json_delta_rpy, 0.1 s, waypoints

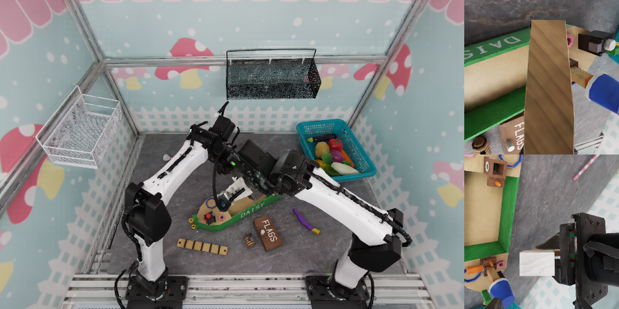R 244 18 323, 53 29 -80, 57 57 58, 48. L 354 22 218, 15 -51 -85, 28 -80 53, 16. Camera -118 47 886, 63 0 -78, 0 -100 0

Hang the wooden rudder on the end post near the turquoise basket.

{"right": {"position": {"x": 10.0, "y": 5.0, "z": -20.0}, "rotation": {"roll": -0.5, "pitch": -0.3, "yaw": 0.3}}, "left": {"rotation": {"roll": 0.1, "pitch": 0.3, "yaw": -0.1}, "grip": 0.00}}
